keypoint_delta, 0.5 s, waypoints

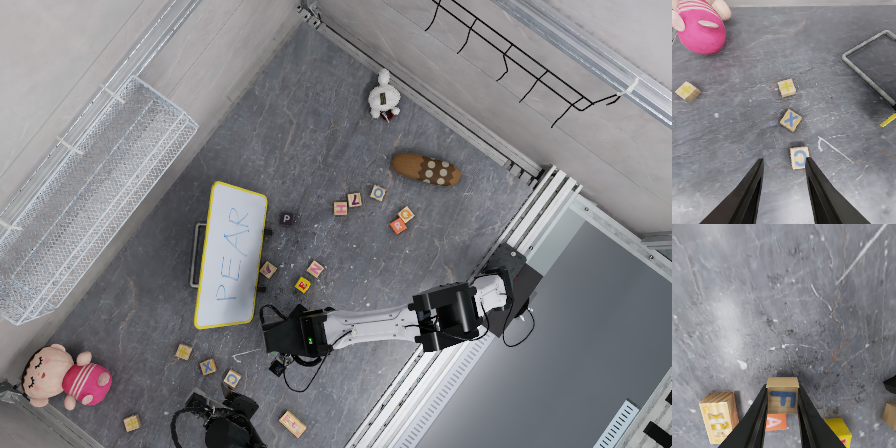R -73 1181 -156, -16 98 -15, -78 -4 62, 29. L -253 1129 -290, -52 76 40, 61 0 80, 45. Camera 1210, 0 100 8, 100 0 0

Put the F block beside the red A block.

R501512498503496492509500485 L500500500497500496503500504
